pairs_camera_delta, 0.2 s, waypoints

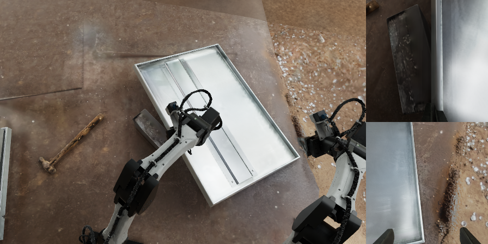R 448 52 1006, -25 -24 94, 93 -34 16, 69. L -42 41 1032, -47 -3 88, 84 -33 44, 3. Camera 1081, 0 -40 -91

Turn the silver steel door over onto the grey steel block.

R: rotation rx=+0.0 ry=+0.1 rz=+0.0 grip=+1 | L: position x=-42 y=-13 z=-28 rotation rx=+5.3 ry=-3.7 rz=-6.5 grip=-3
